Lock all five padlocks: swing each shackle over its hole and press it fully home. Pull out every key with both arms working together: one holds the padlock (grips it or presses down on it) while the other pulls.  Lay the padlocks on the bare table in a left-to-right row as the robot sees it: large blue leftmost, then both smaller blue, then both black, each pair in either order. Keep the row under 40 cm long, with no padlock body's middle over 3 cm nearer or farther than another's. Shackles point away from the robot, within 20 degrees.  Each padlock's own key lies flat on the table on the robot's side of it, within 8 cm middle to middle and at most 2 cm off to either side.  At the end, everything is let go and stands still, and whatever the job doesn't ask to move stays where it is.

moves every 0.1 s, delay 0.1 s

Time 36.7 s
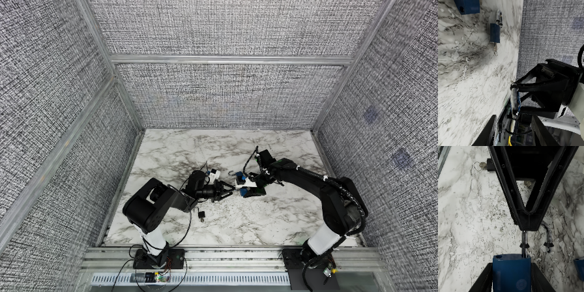C551 R531701342439579490484500599038 L520698345595526515525403508038

L505499506
L502499505500498499462
L501499504500499499462
L501499503500499499485
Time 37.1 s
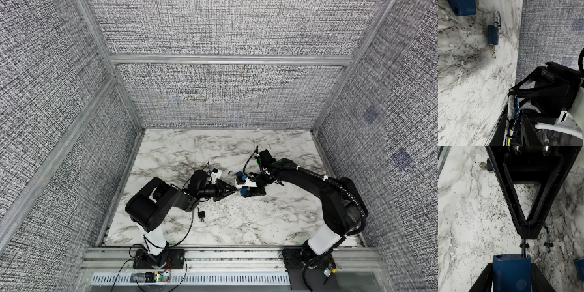C551 R531701342439579490483500599038 L521698346595525516524403508010

L501499503501499499495
L501499503501499500495
L501499503501499500495
L501499503518503503495
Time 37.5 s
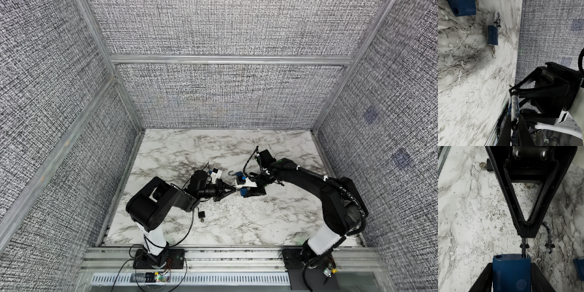C551 R531701342439579490484499599038 L522698346596525516524403508006

L501499503536508506495
R500500501 L501499503557513509495
R500499501 L501499502572517512495
R500499502 L501500502581519514495
